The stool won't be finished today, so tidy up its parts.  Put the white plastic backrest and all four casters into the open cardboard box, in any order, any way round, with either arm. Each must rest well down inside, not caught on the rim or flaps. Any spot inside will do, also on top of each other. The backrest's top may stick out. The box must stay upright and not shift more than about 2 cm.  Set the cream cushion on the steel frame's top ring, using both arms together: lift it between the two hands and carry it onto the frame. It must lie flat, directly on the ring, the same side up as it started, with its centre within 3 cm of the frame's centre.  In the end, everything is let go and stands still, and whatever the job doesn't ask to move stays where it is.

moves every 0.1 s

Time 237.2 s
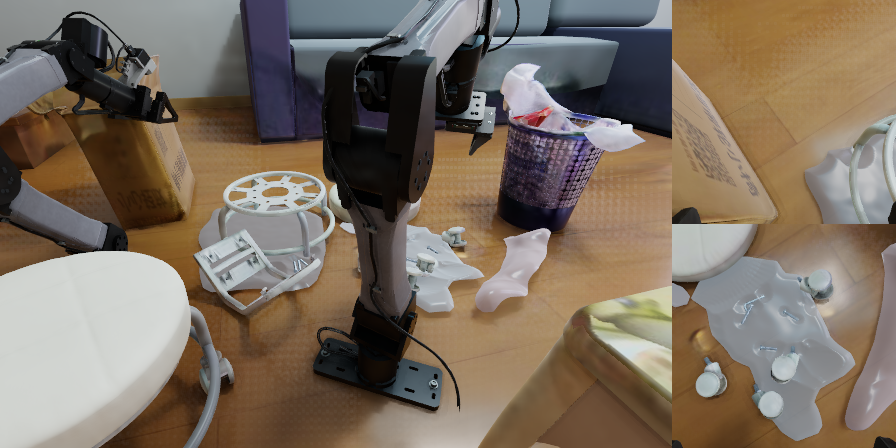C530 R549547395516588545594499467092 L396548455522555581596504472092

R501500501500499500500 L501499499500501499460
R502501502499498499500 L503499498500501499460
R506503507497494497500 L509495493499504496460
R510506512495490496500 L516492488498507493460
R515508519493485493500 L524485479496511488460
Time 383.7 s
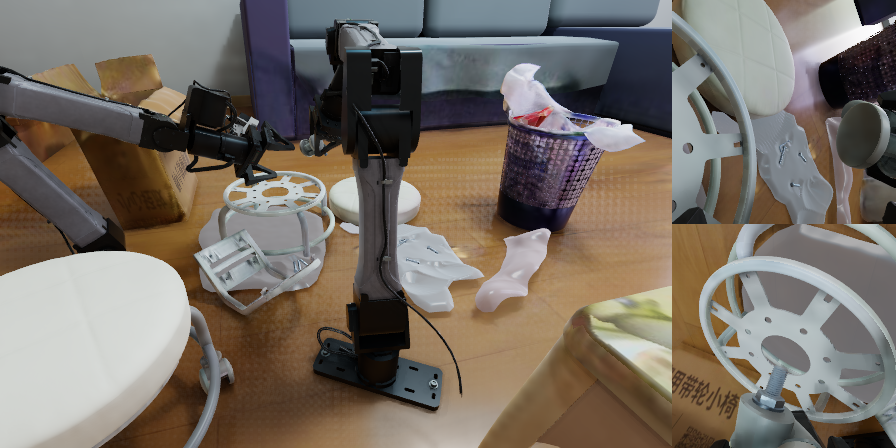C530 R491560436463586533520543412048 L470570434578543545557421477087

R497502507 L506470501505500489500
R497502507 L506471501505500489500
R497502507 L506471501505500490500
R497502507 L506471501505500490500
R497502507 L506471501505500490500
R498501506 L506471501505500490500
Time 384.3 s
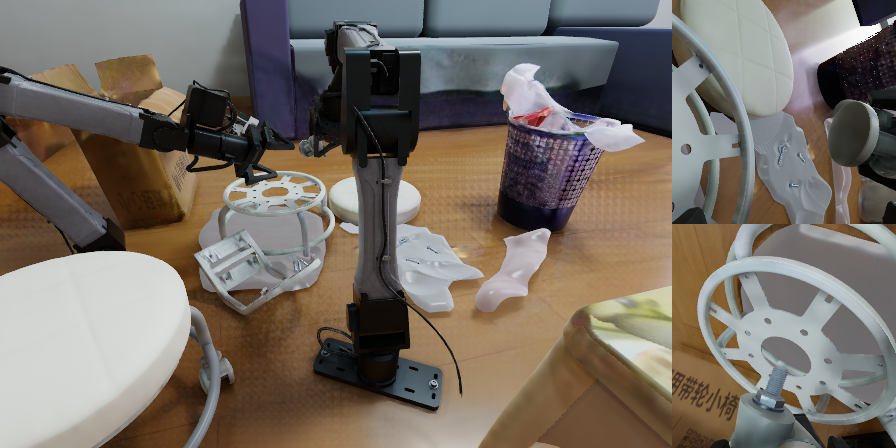C530 R491561437463587533520542411048 L470570435578543545557421477087

R499499505 L506471501505500490500
R500498504 L505472501505500490500
R500498503 L504475502505499491500
R500498503 L502479501504499493500
R500499503 L501482501503499495500
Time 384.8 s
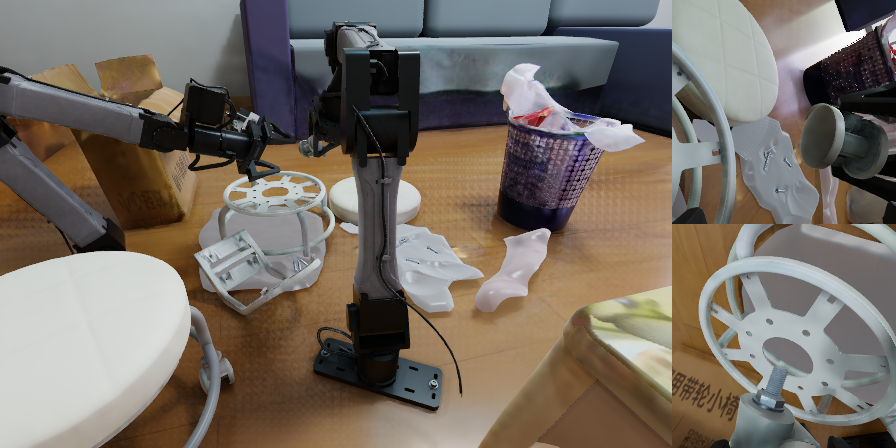C530 R491561437462587533520542411048 L471566434580538546553419475087

R500499502 L500485501503499496500
R500499502 L500485501503499496500
R500499502 L500485501503499496500
R500499502 L500485501502499496500
R500499502 L500485502502499496500
L500485502503499496500
L499486502503499496500
L499487502503499496500
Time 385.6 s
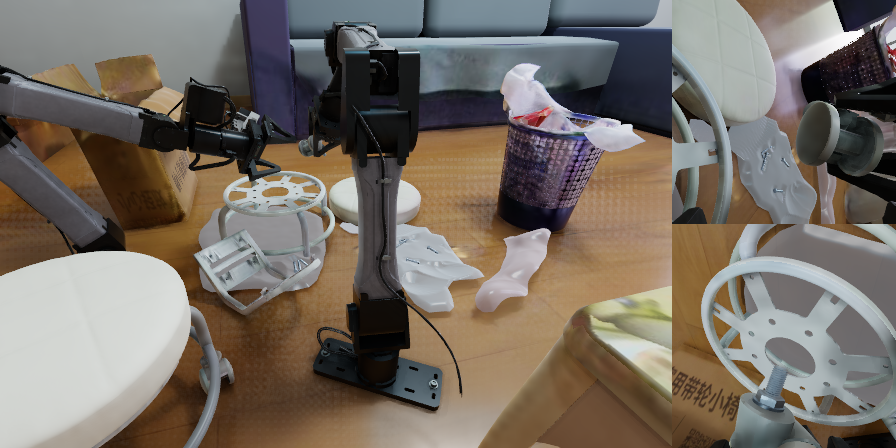C530 R491561437462586534520543412048 L472566434581538546552418475087

L499487502503499496500
L499487502502499497500
L499488501502499497500
L499488501502499497500
L499488502502499497500
R499501499500499500490 L499488501502499497500
R497501498 L499488501502499497500
R491503496500496500490 L499488502502499497500
R485505494499495500490 L499488501502499497500
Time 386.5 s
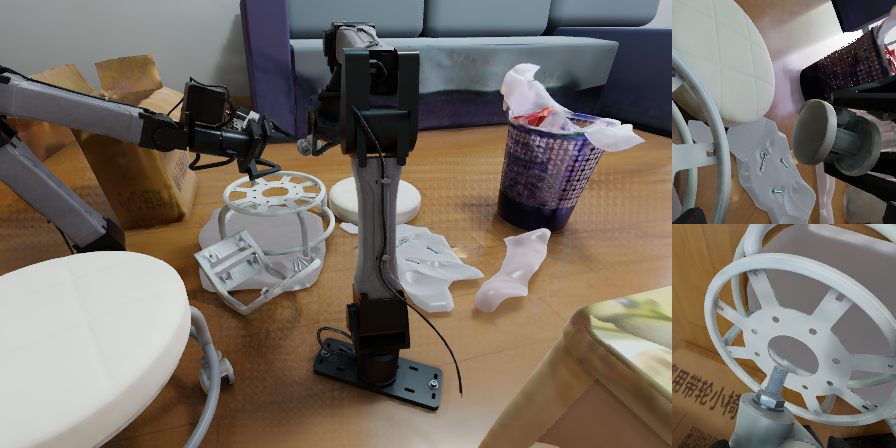C530 R489561438462586534521544413048 L472565434581537546552418475087

R480507491499493500490 L499488501502499497500
R478508490499493500490 L499488502502499497500
R484507491499494500490 L499488502502499497500
R487503492500495500490 L499488501502499497500
R490500493500496500490 L499488502502499497500
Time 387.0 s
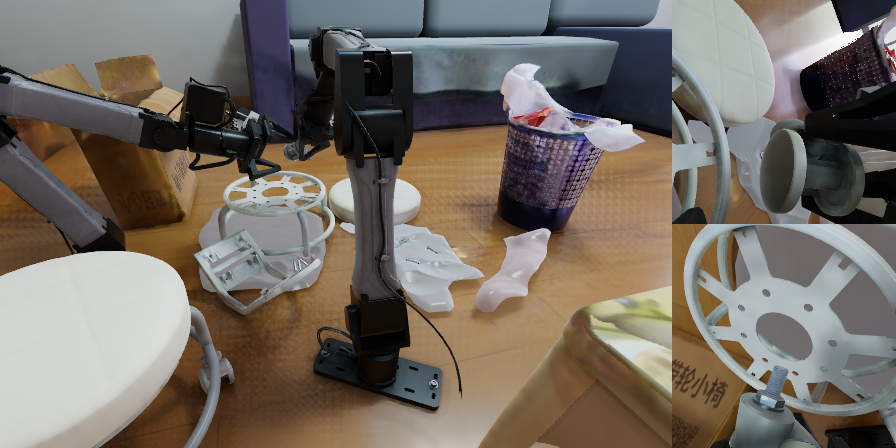C530 R482563436460586530527543414048 L472565434581537546552418475087

R490501493500496500490 L499488502502499497500
R491500493500496500490 L499488502502499497500
R492500493500496500490 L499488502502499497500
R493500493500497500490 L499488502502499497500
R492501493500496500490 L499489502502499497500
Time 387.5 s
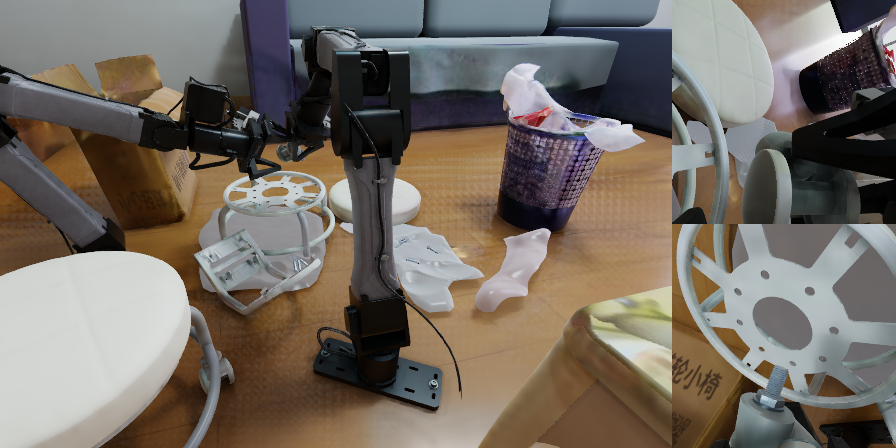C530 R478563435458586529530543415048 L472565434581537546552418475087

R494500494500497500490 L499490501502499497500
R496501494 L499490501502499497500
R497501495 L499490501502499497500
R499501495 L499490501502499497500
R499500496 L499490501502499497500
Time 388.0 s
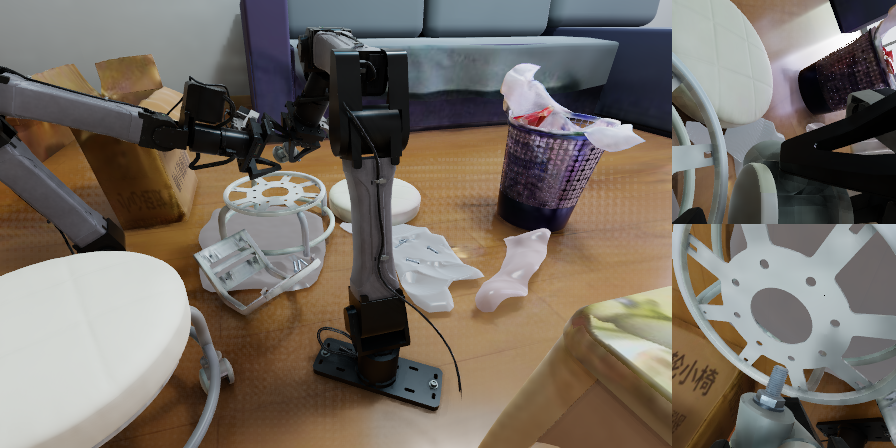C530 R476563434458586528531543415048 L472565434581537546551418475087

R500500496 L499491501502499498460
R500499496 L499494501501499498460
R501499496 L499496502501499499466
R501501496 L502491500502501497483
R501501496 L502491500502501497484
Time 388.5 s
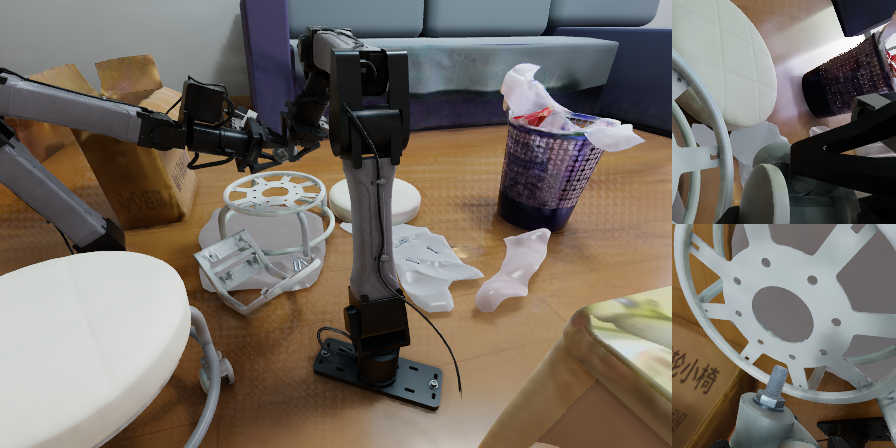C530 R476563434458586529531544416048 L471565435580537548553419475050

R501501496 L502491500502501497484
R501501496 L502491500502501497484
R501501496 L502491500502501497490
R501501496 L502491500502501497490
R501501496 L502491500502501497490
R501501496 L502491500502501497490
R501501497 L502491500501501497490
R501501497 L502491500501501497490
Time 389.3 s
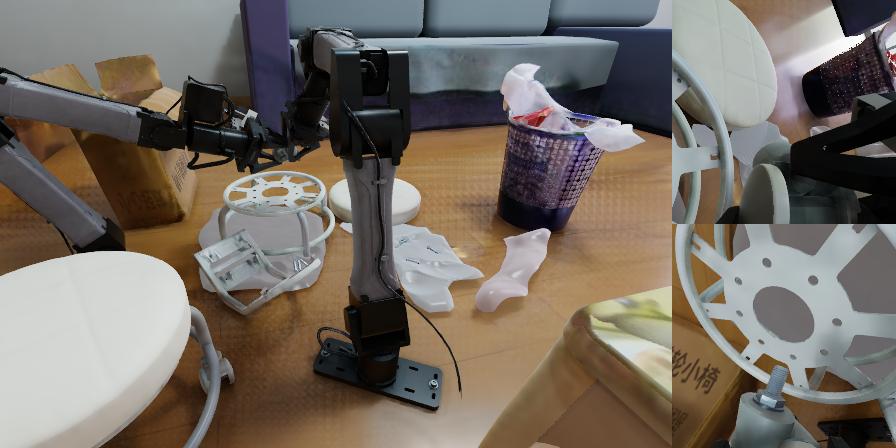C530 R476563434458586529531544416048 L471565435580537548553419475050

R501501497 L502491500501501497490
R501501497 L502491500501501497490
R501501497 L502492500501501497490
R501501497 L503492500501501497490
R501501497 L503492499501501497490
R501501497 L503492499501501497490
R500501497 L502492500501501497490
R500501498 L502491500501501497490
R500500498 L502492500501501497490
R500500498 L503491499501501497490
R500500498 L503491499501501497490
R500500498 L502491500501501497490
R500500498 L502491500501501497490
L502491500501501497490
R500500498 L503492499501501497490
R500500498 L503492499501501497490
R500500498 L503492499501501497490
L502492500501501497490
L502492500501501497490
R500501498500499499540 L502492500501501497490
R500501498500499499540 L502492500501501497490
R500500499500499500533 L501494500
R500497504502501501507 L498508500
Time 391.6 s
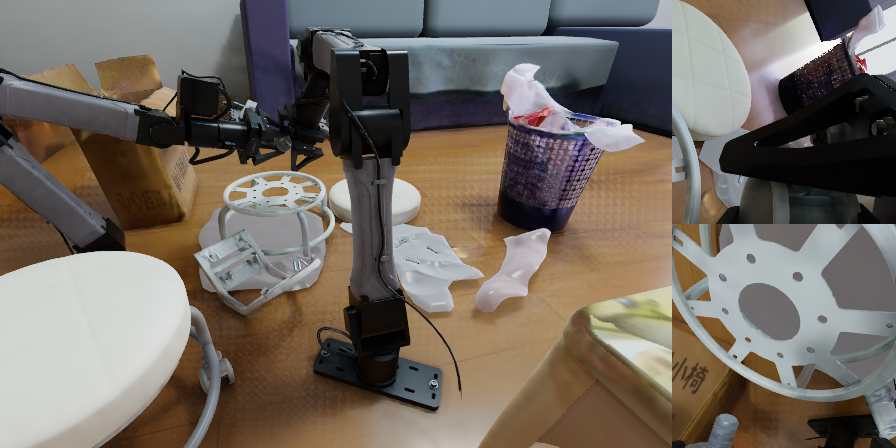C530 R476564432458587526534541415089 L473558434584529547545416471050

R500497506 L497517501497498506490
R500496506502502501500 L496520501496498507490
R500496506502502501500 L496520502496498507490
R500496506502502501500 L496521502496498507490
R500496507503502501500 L496521502496498507490
R500496508503502501500 L496521501496498507490
R503497509503502501500 L496521502496498507490
R506497511502502501500 L496521502496497507490
R519499518 L494520501496497507490
R530502524 L493520501496497507490
R528502524 L492520502496497508490
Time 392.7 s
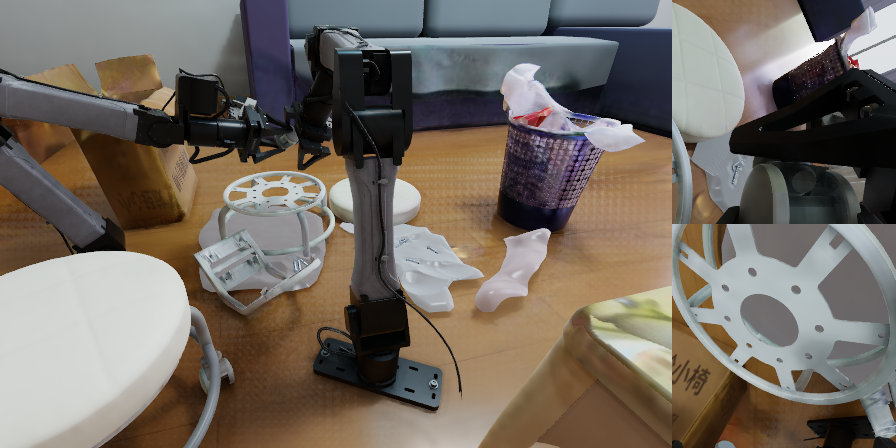C530 R482563433458587527533542415092 L473556434585526546543415470050

R530507526 L489518500496497508490
R530508525502499500500 L486517499496497509490
R530507525503499501500 L484517498496497509490
R537506527505500499500 L481518503496495511490
R540505526507501497500 L479521508496493514490
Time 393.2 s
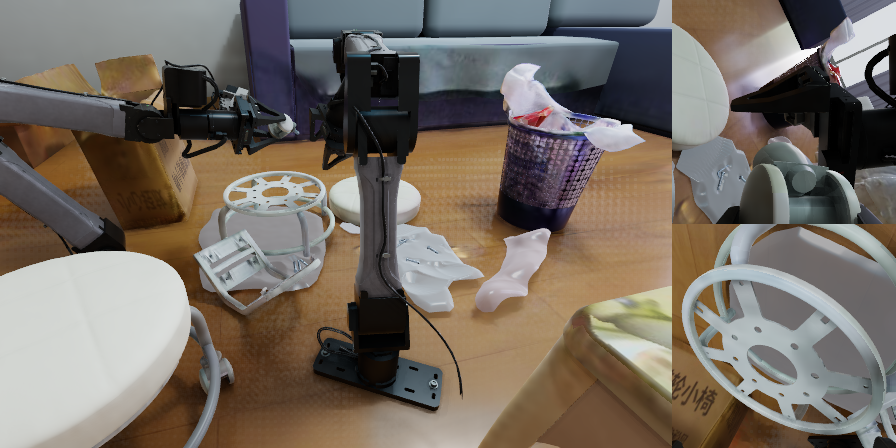C530 R495565439459587528533543416092 L470550433586521547539414467050

R540503527508500496500 L477523513496492516490
R543502527509501494500 L474524523498489517490
R546502528511501493500 L473525530499487519490
R548502527511502491500 L472525536499486520490
R538502525510502492500 L478529528498488519490
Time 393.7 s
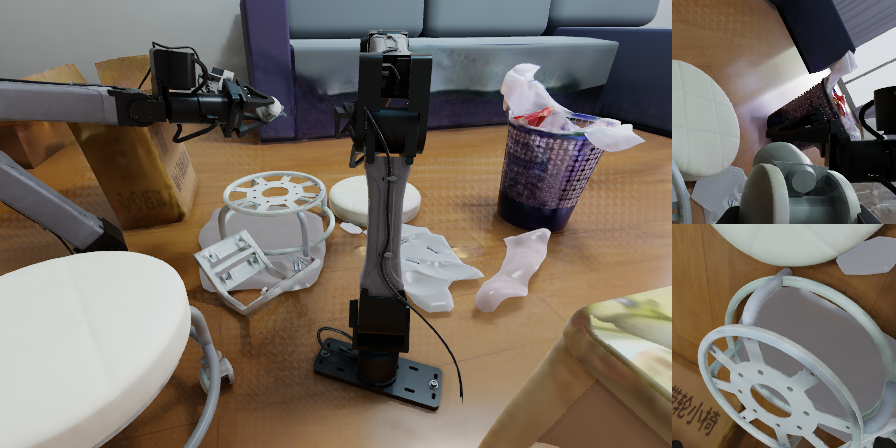C530 R510565442464587535535547419092 L463542441580519557543416467050

R540502526510502491500 L477531531498487520490
R544501526511502489500 L476536534497486522490
R552501527512503488500 L470533543498483522490
R545501526511503489500 L476536535496485521490
R546501525511503489500 L474536533495485521490
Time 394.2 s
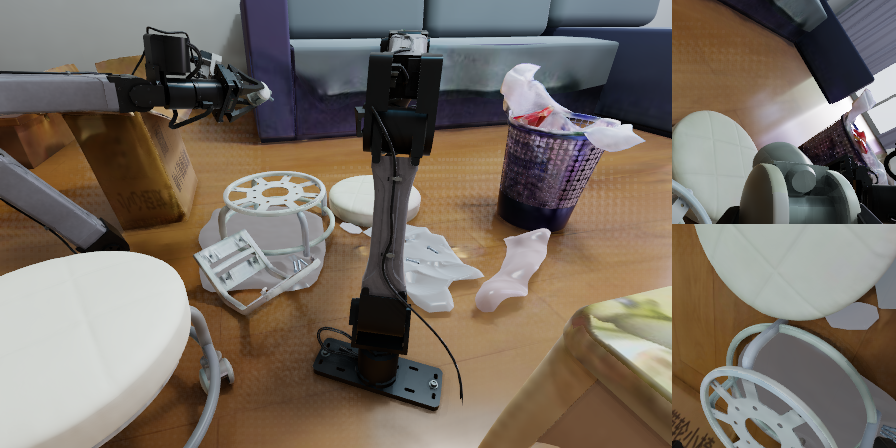C530 R523565444473587541538549422092 L456537452571518568552422466050

R548501523510503488500 L472535534495485521490
R555500522511504487500 L465532540496483522490
R547501521509504489500 L471535533494485520490
R548501519509504488500 L471536530493485521490
R549501517508503487500 L468536531492485521490
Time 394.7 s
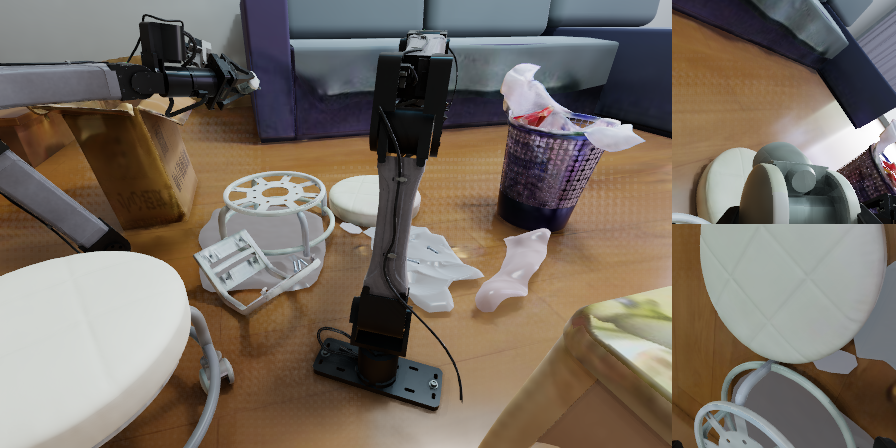C530 R536564445482586547542550424092 L447532463560518578562428469050

R556501517509504485500 L461534537493483522490
R549501516508504487500 L467537530492485520490
R550501514507504487500 L467538527491485520490
R551502512506504487500 L465538527490485520490
R558502510507505485500 L457534532490483521490
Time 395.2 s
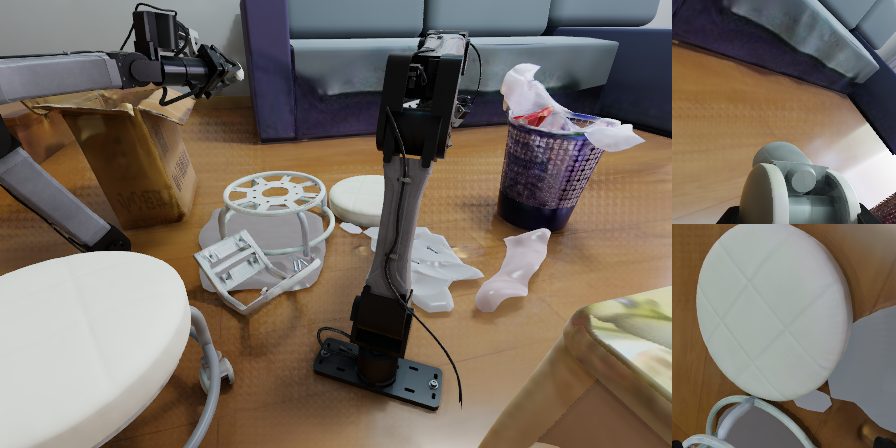C530 R551563444493585552545549426092 L436527473546518587572435475050

R551502511506505487500 L464536526490485518490
R551502509506504487500 L464537524489485519490
R552502507505504486500 L462538524488485519490
R559502505505505485500 L454535528488483520490
R551503506504505487500 L462537522487485517490
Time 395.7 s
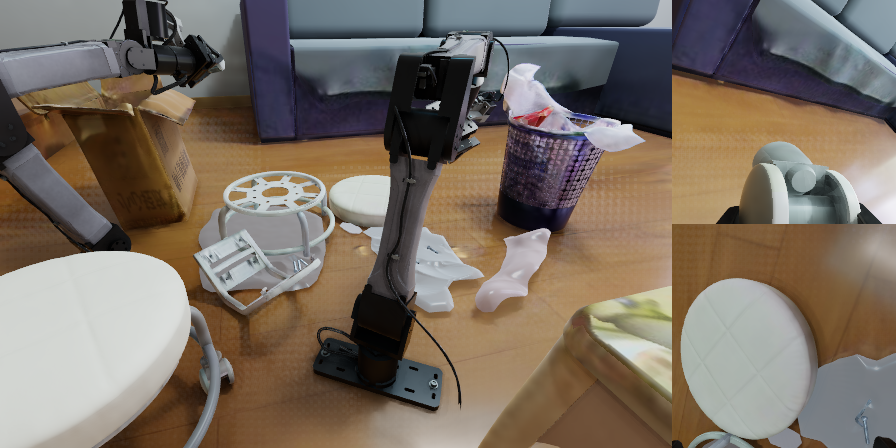C530 R565563441504584554549546425092 L424523481531517594580443484050

R550504504503504486500 L462539520486486518490
R552504502503504486500 L460540520485485518490
R559505499503505485500 L451538523485483519490
R552505501503505487500 L460540518485485516490
R551505500502505487500 L460540516484486516490
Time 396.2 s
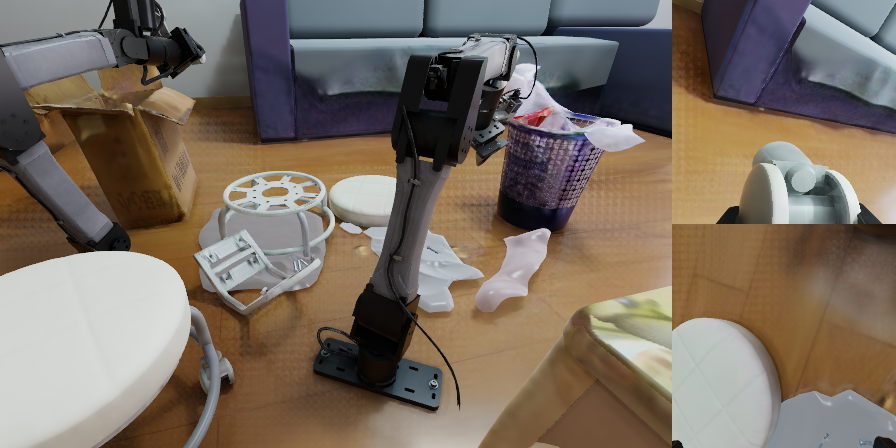C530 R578563437515583554551540424092 L411519487516517597587451494050

R551504499501504486500 L457541515483485516490
R557505496501505485500 L449539518482483517490
R552505497501505487500 L458541514482485515490
R552507495500505487500 L458543512481486515490
R552508494500504487500 L455545511480486515490
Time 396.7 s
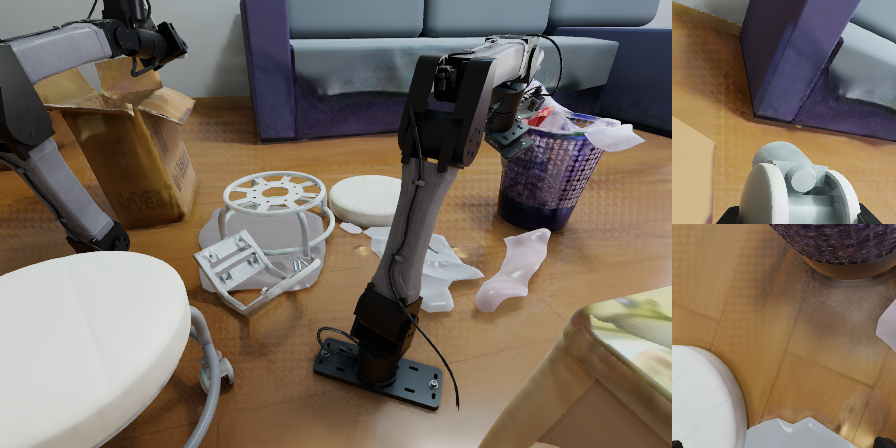C530 R590562432525582552554533422092 L398516491502518598591460506050

R557509491499505486500 L447544512479484516490
R550509494499505488500 L457545510480486513490
R550510492499505488500 L458547507478487513490
R550510490498505487500 L455549506477486513490
R555510486498505486500 L446549507476484514490
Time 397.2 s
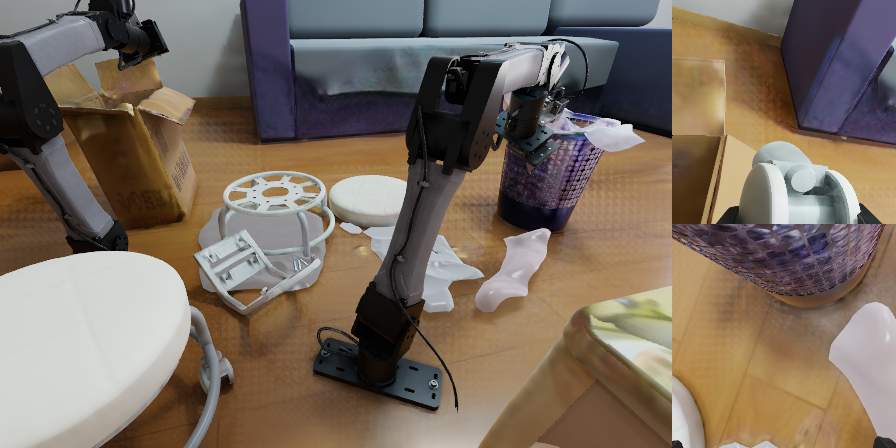C530 R600564426532581549555526421092 L385515494488520597593469518050

R548508490499505488500 L457550505477487511490
R549509489498505488500 L458555503475488510490
R549511487497505488500 L456559502472489510490
R554514482496506488500 L449560501471488510490
R557516476495506488500 L451567500468489509490
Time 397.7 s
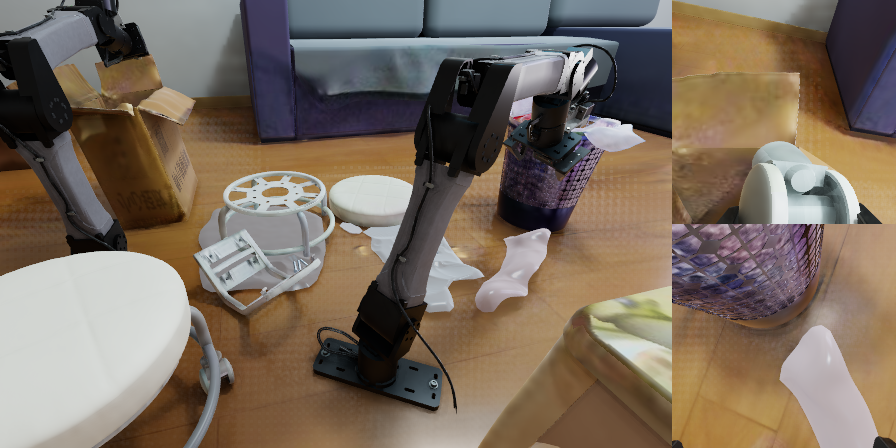C530 R611566418541580544554517418092 L369516496474526593593481532050

R546513485497505490500 L468565498471493506490
R545513484496505490500 L472569497469494505490
R545513483496504489500 L471571495469495504490
R549516478495505489500 L469579495466496502490
R543514482496505490500 L477573494469497501490
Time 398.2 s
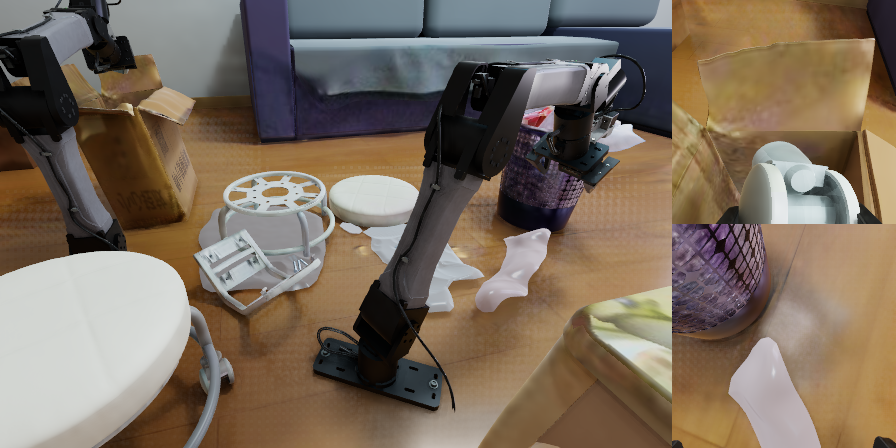C530 R622570408547580537553507415092 L356526497464539585591494541050

R543514481496505491500 L483578492467500499490
R538512485496504491500 L488574491469501498490
R535511488497504492500 L490580489467502496490
R531509491498504492500 L494572488470501496490
R528508495499504493500 L498578486468503494490
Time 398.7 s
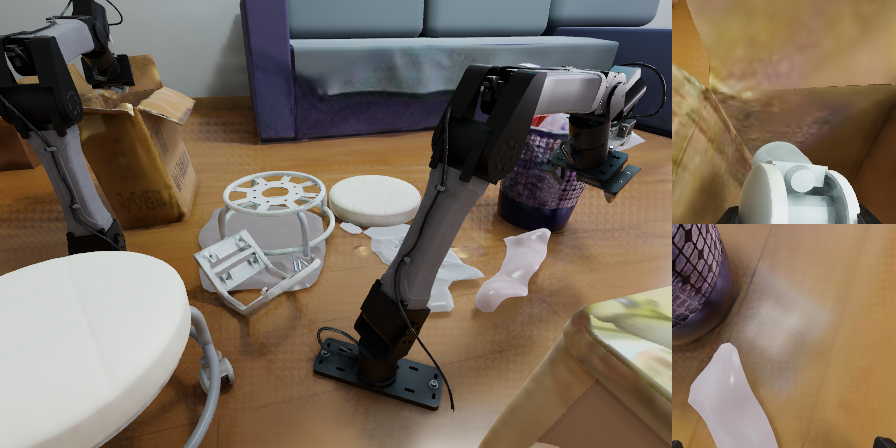C530 R628572402550580532553501415092 L352538498466553578592500540050

R526507497500504493500 L499574485470503493490
R525507497500504494500 L501580482468504492490
R524507497501505494500 L502571482471503493490
R523507498501505495500 L505576479469504491490
R523506499501505495500 L505573477470503491490
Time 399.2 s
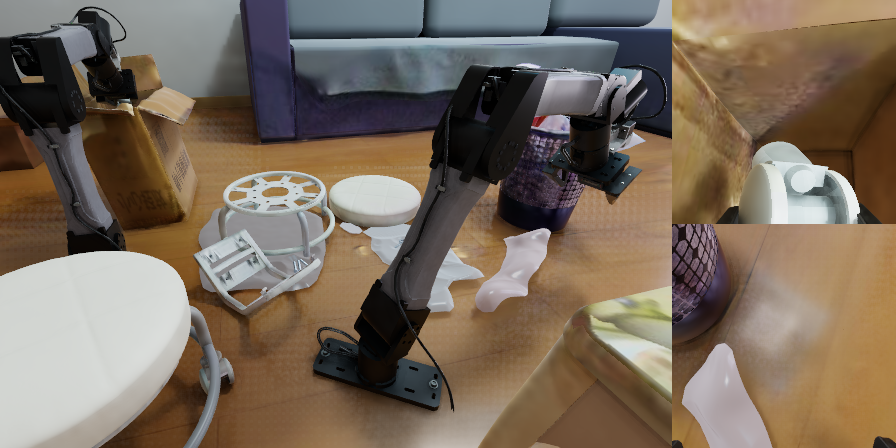C530 R628572402551580532553500415092 L353548498472564572594501535050

R523505499501505495500 L508581474467504490490
R523505499501505495500 L506572474470503491490
R523504499501505495500 L509577470468504490490
R522503499501505494500 L507568470471503492490
R520501499502504494500 L507567469471502492490
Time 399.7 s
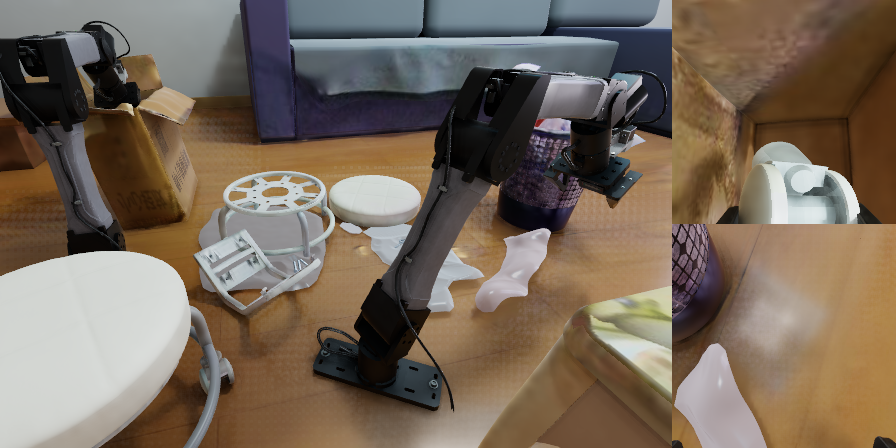C530 R629575402551581530552499415092 L355558497480574564595499530050

R518496500502503494500 L511575464468503490490
R517497500502503495500 L509571465469503490490
R516498500502503495500 L507567466471502492490
R516498500502503495500 L510572461468503490490
R515498500502503495500 L510566462470502491490
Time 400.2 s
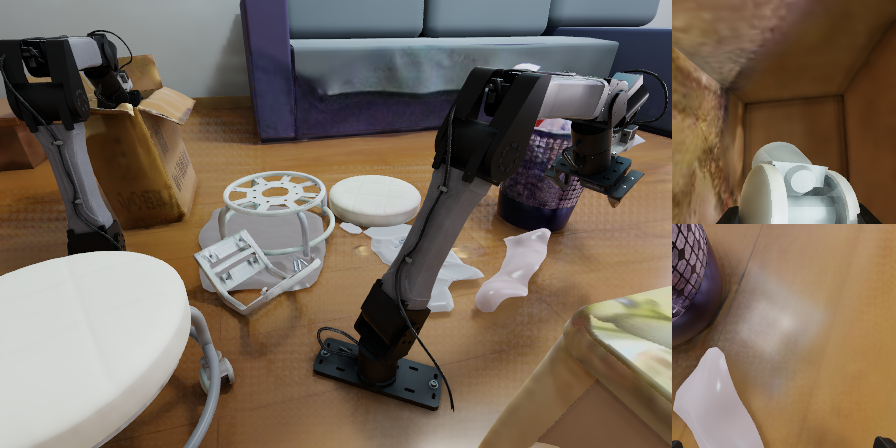C530 R630574402552580531552499415092 L357564495487580558596497527050

R515498500502503495500 L508563463471501492490
R515498500502503495500 L508562463471501492490
R515498500502503495500 L512569456467503489490
R515498500502503495500 L511567457468502490490
R513499500501503496500 L510562458470502491490
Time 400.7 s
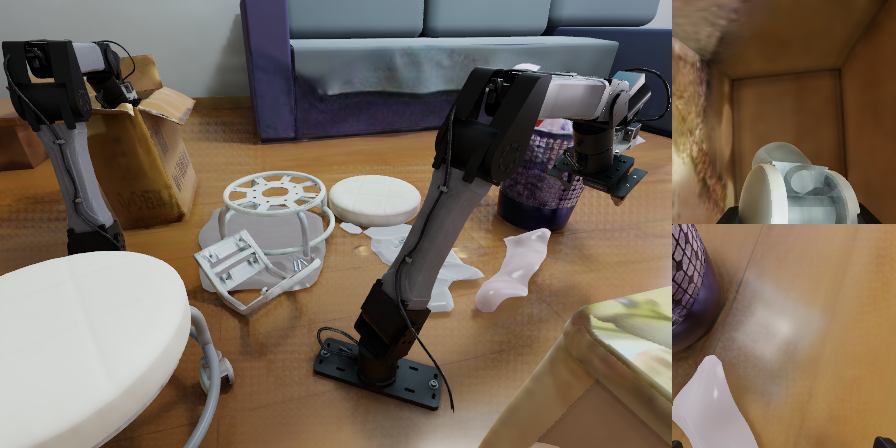C530 R631573401554579531551499414092 L358570494491585552597495524050

R510501500501502498500 L514566452467503489490
R506503501 L512561455469502490490
R504501501 L511558456470502490490
R503499502 L510555457472501491490
R503498502 L515560448468503488490
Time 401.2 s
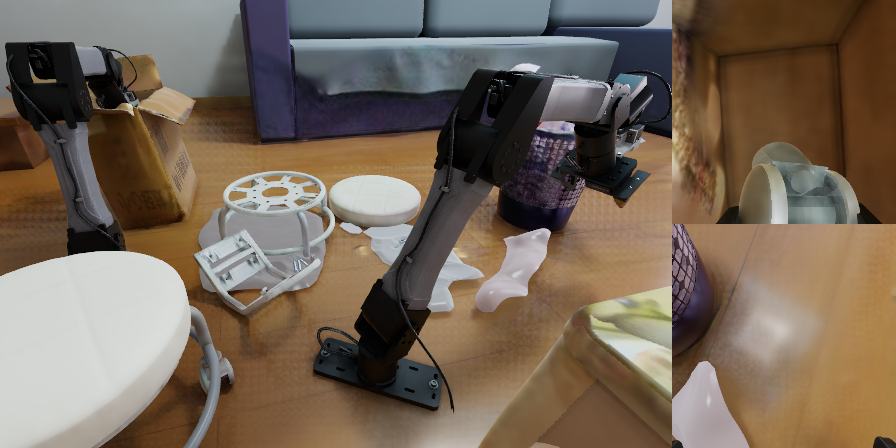C530 R633574401555578530550498414092 L360576491497589545597492522050

R503498502 L514558449468502489490
R503498502 L513554452470502490490
R502498502 L517558446466503487490
R502498502 L516554448468503488490
R503498502 L514552449469502489490
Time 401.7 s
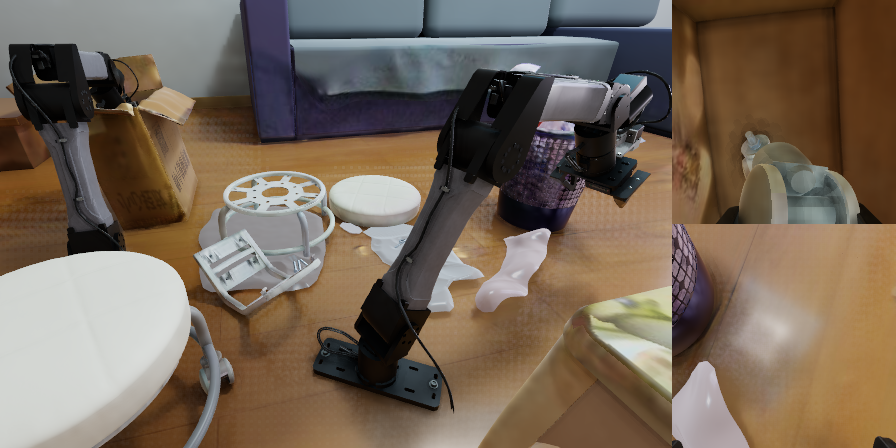C530 R633574401555578530550498414092 L362581488503593537597488520050

R503498502 L512546452472501491490
R503498502 L517548445468502487490
R503498502 L516547446469502488490
R502498502 L520551440466503485490
R502498502 L518546444468502487490
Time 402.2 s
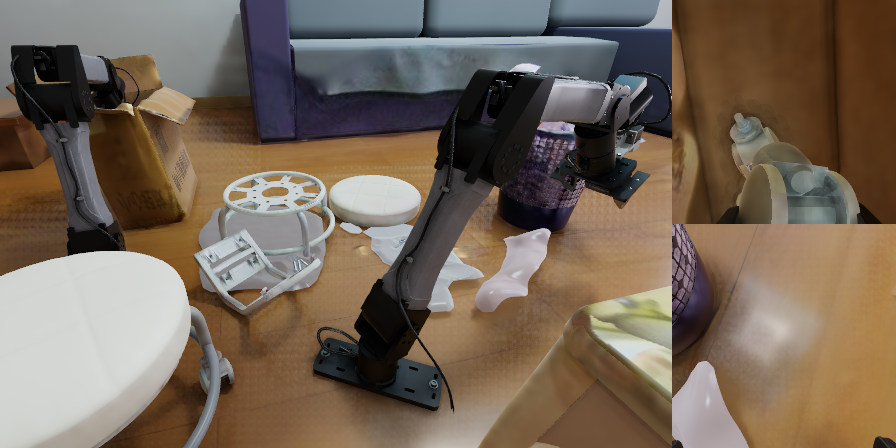C530 R633575401555578530550498414092 L364585486508594532597485519050

R502496501 L519545443467502486490
R502496501 L521544442467502485490
R502496501 L522544440466503484490
R502496501 L520540442468502486490
R502496501 L520538442469502486490
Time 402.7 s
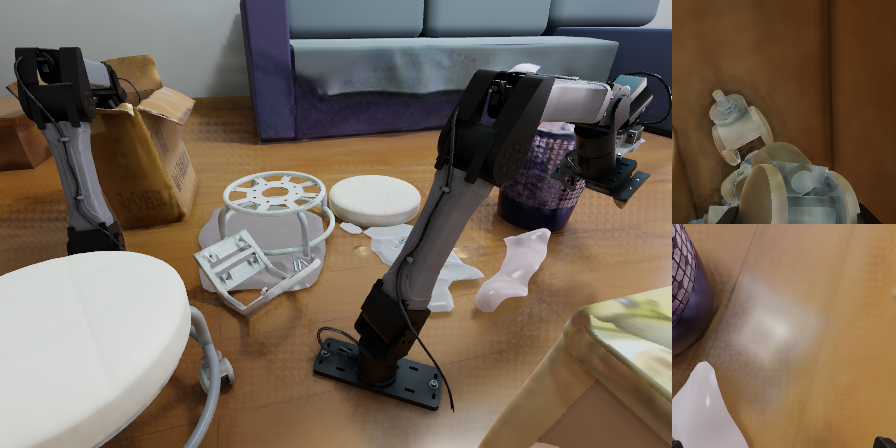C530 R633575401555578530550498414092 L366590482517596523596479518050

R502496501 L519536443469502487490
R502496501 L519535444469502487490
R501496501 L518535444470501487490
R501496501 L518535444470501487490
R501497501 L518535444470501487490
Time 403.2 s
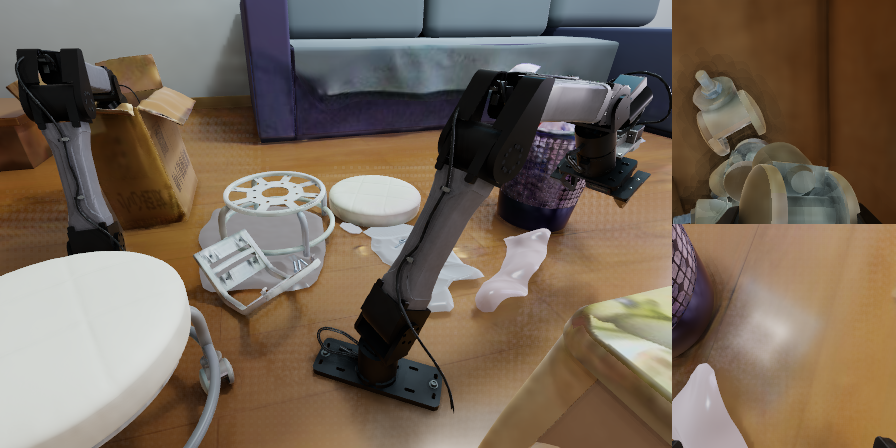C530 R634574401555578530550498414092 L368593479521596519595475518050

R500497500 L518532446471501488490
R500498500 L517532447471501489490
R500498500 L516530448472501490490
R500498500 L516529449472501490490
L515528449473501490490
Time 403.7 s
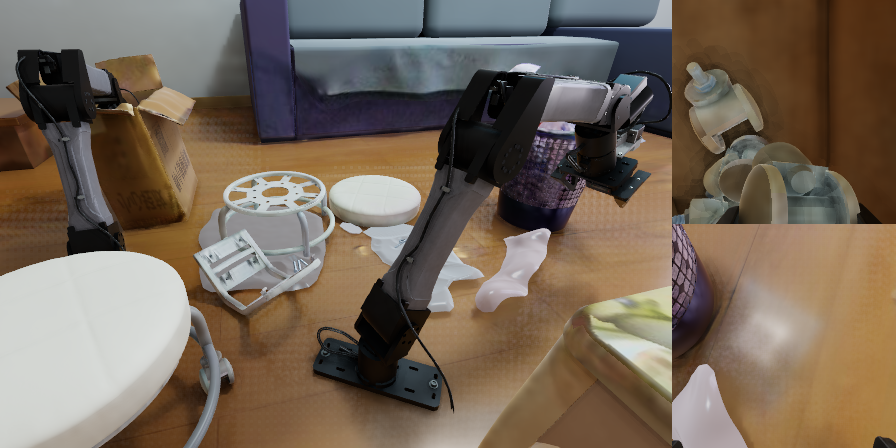C530 R634574401555578530550498414092 L369594479523596517595474518050

L515527450473501490490
L515527450473501490490
R500498500 L515527450473501491514
L514527450473501491514
L514527450473501491511
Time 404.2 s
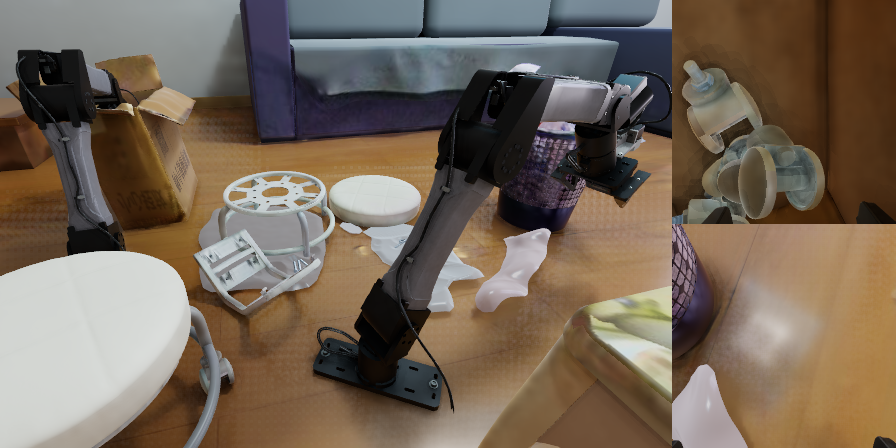C530 R634574401555578530550498413092 L369594478523596517595474518062

L514527450473501491500
L514527450473501491500
L514527450473500491500
L514522453474500491500
L512512459479500493500
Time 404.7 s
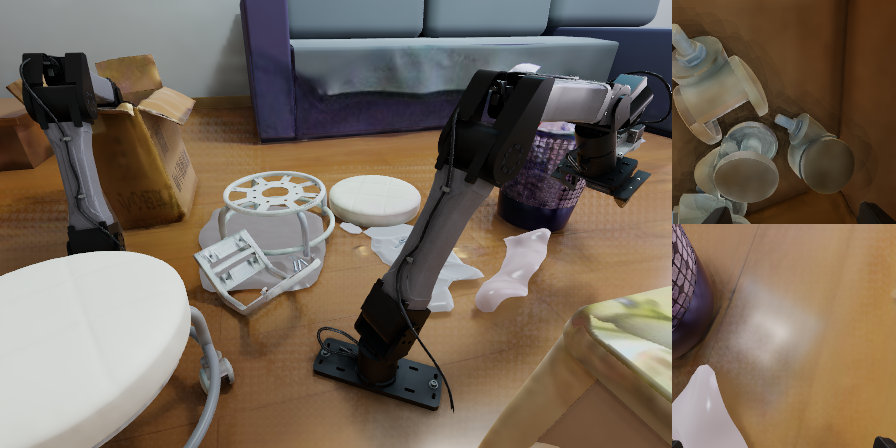C530 R634574401555578530550498413092 L369600475526596508594473520062

L511504464483500494500
L511503466483500494500
L511503466483500494500
L511503466483500495500
L511503466484500495500
